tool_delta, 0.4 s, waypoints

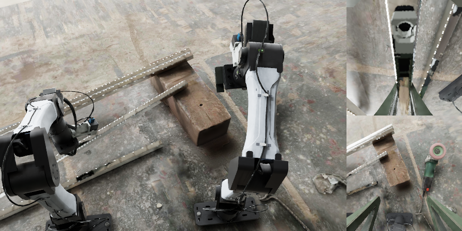R 181 646 576, -7 87 48, 99 1 12, 92. L -339 888 485, 3 100 -2, 56 -4 -83, 22. Camera 963, 0 81 58, 100 0 0

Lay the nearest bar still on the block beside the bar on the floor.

R500500500 L504495490503503501478
